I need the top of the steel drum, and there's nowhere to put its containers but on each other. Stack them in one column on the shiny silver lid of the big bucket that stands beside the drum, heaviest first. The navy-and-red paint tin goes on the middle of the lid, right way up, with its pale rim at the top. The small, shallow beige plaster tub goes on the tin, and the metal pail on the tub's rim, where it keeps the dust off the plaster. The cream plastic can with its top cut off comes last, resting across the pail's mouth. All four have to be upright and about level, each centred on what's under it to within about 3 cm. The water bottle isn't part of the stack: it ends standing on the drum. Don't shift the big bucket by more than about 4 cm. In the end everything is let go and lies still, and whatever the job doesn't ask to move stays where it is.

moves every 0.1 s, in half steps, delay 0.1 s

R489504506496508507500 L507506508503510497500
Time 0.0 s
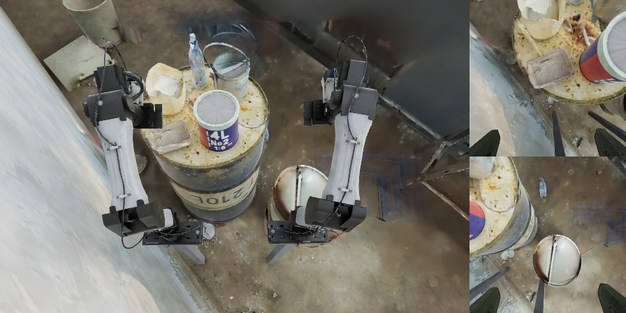C562 R563662369499588547600499502093 L431661368500584554600500501093

R479510512491514514500 L513512517508518493500
R465516519485526523500 L525518528513532486500
R458516526484534527500 L531516529518540483500
R451516526483540529500 L536514530523546480500
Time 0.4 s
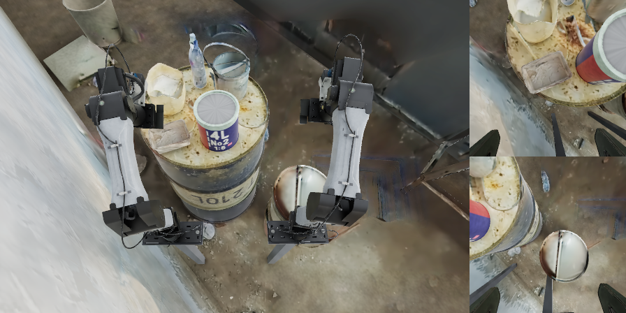C562 R560664371497590543600504498093 L432663370504583555600498495093

R451514526483544531500 L543512530525550481500
R451514528481546533500 L547510529525552479500
R449514530481548533500 L549508529527554479500
R445514529480546535500 L546510533527554477500
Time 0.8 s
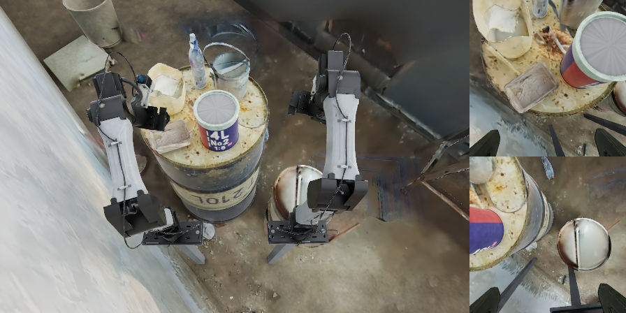C562 R551668376490594533596518477093 L436668376526576560595490471093

R441514528480546537500 L546516533527554477500
R441514528480546537500 L546518533528554475500
R439514528480546537500 L547516531528552475500
R437514527478546536500 L547512531530552476500
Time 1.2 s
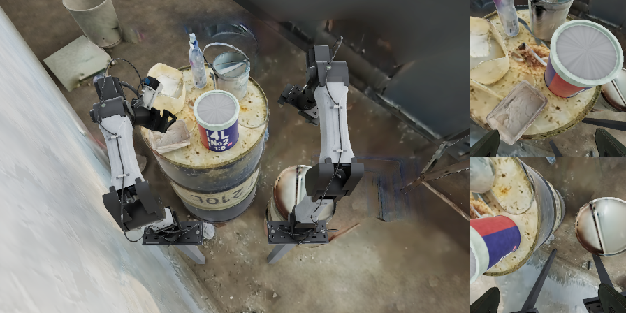C562 R544671380483595526586527457093 L441672381545567559586486451093

R437512527478546536500 L545512528532550476500
R437510527476544536500 L545512528534550475500
R436510529474544535500 L545512528534548475500
R436510529474542535500 L547512527535548473500
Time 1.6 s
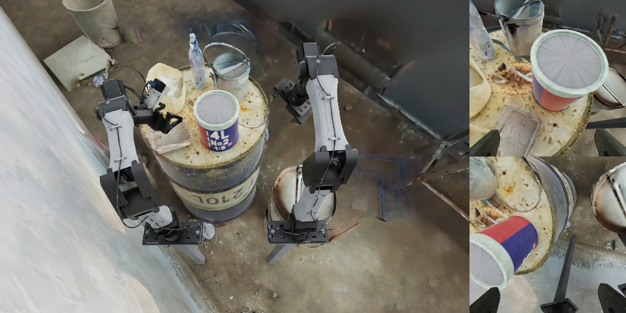C562 R535674385472594520568534435093 L447678386566554552568485428093

R437512527472542535500 L550512525535548473500
R437510527470542534500 L550512525537548471500
R436508531470542532500 L553510528541548472500
R436508531468540532500 L551504528542542474500
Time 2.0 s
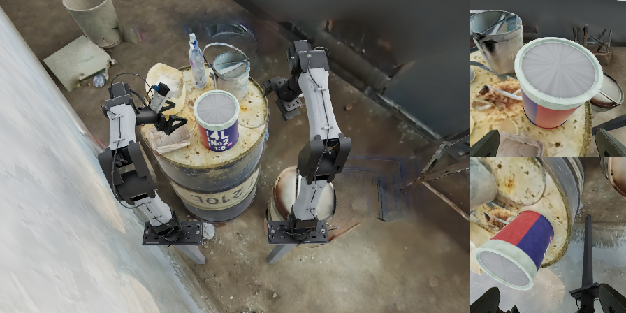C562 R527677390461591514547533418093 L452685390582540541550486414093

R436510529467540532500 L545494528544538475500
R438510530464540533500 L530476521539526482500
R438512530462538533500 L519468516532516486500
R438512530462538533500 L512462511523508491500
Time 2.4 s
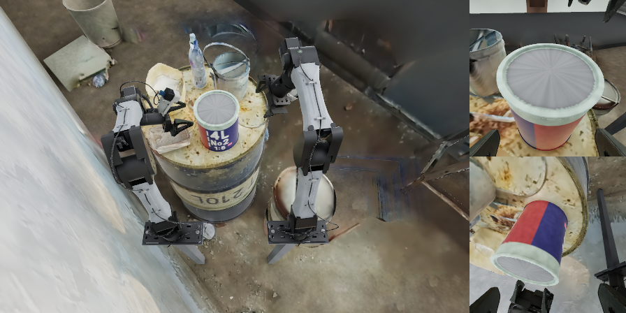C562 R520679395452587510529526408093 L457690393591529531535492407093

R438512530463536531500 L510464508516506491500
R453506518471526522500 L508466508512504490500
R457504517475522521500 L507468508512504492500
R461504518477520520500 L507476506508504493500
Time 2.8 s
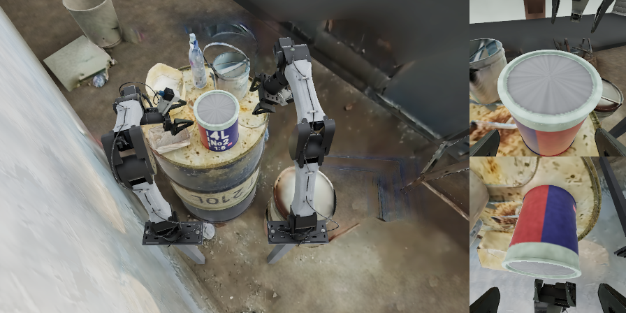C562 R513682401443582505510512401093 L458688394592525531533497406093

R461506518477518520500 L503486503505502495500
R464508515480516516500 L502496502
R468506514482514515500
R470502514487512514500 L500504500
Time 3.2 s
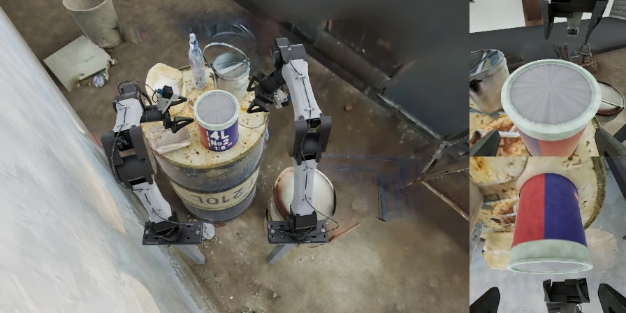C562 R509683403437578502499502400093 L459685394593521531531501405093

R472504514487510514500 L500506500
R472506514487510514500 L500504500
R472506514487510514500 L500504500
R475504511490506510500 L500504500
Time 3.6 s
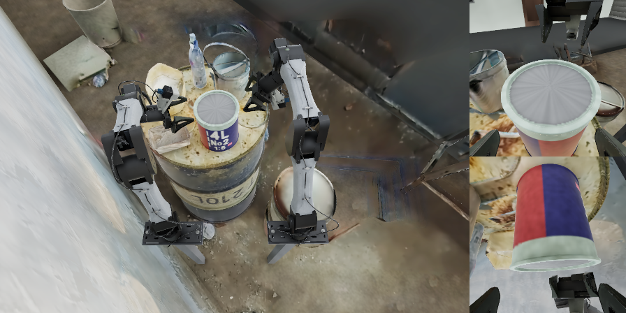C562 R507684405434575501493496400093 L459685394593521531531501405093

R480502508492504508500 L500504500
R484502507494502507500 L500504500
R487500503497500505500 L500504500
R487502503 L500504500
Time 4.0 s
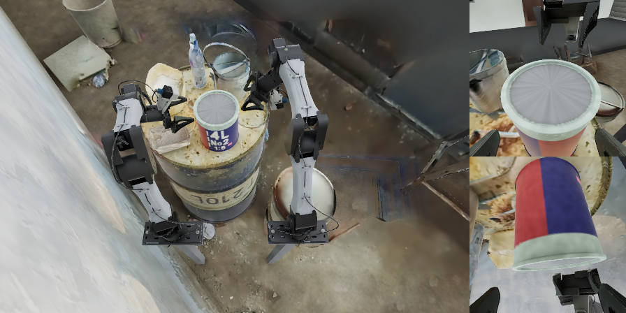C562 R505684406432573501491493401093 L459685394593521531531500405093

R487502503 L500504498
R489504502 L500504498
R494502501 L500504498
L500504498
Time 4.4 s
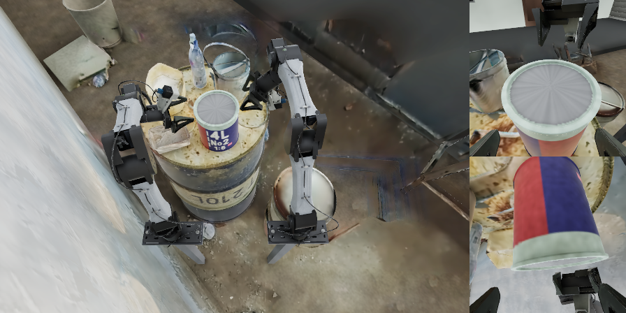C562 R504684406431572500491492401093 L459685394593521531531500405093

L500504498
L500504498
L500504498
hold
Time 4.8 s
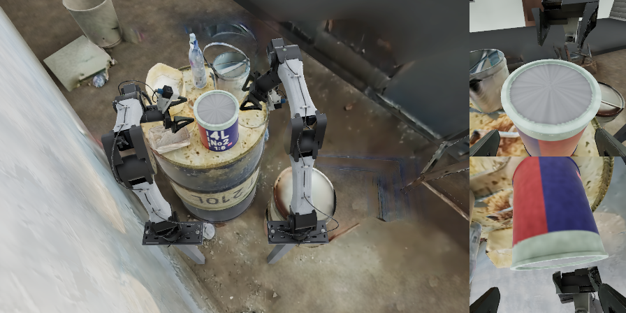C562 R504684406430572500491491401093 L459685394593521531531500405093

hold
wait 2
R509508498494500509500 L493514494
R519516496490498518500 L486526487
R526530493483496529500 L481542484502498500500
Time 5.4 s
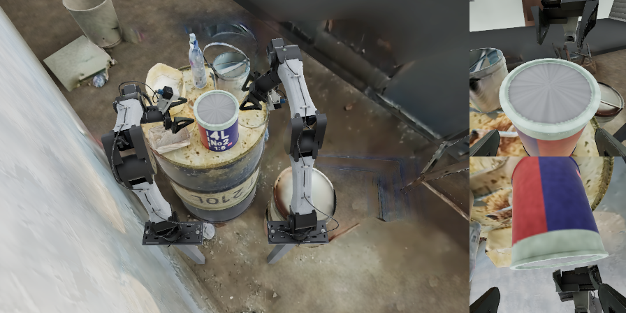C562 R504684406429570499492490401093 L459686394593521530531499405093

R536542494480496537500 L478552481504496499500
R528552494480494543500 L476556487504494499500
R516552493481494549500 L479554495507496497500
R499552496483496551500 L489552504
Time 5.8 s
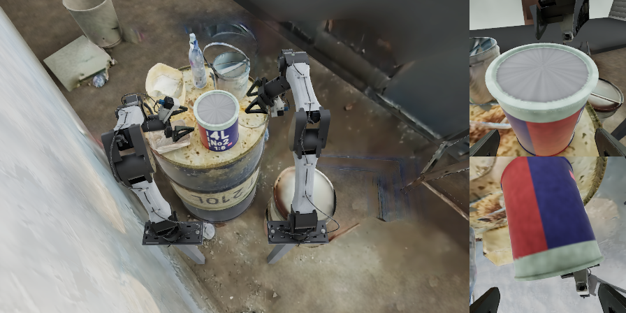C562 R508690406420559493493480402093 L458694391593521530531499405093

R488552499482498553500 L494552511505498495500
R479552502484502554500 L499546514502498492500
R478548506487504550500 L505542513498500491500
R485528505492506539500 L506526510494500490500
